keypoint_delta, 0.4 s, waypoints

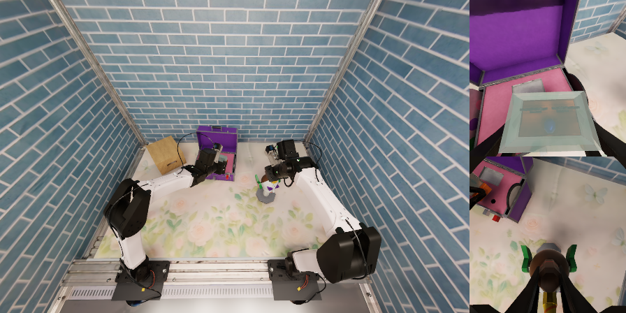R 172 608 408, -17 87 47, 94 0 34, 28. L -76 669 519, 30 58 76, 93 -2 -36, 74. Camera 801, 1 77 64, 100 -1 0

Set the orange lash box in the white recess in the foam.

R498502507508496509488496502 L496526553453465555463476504
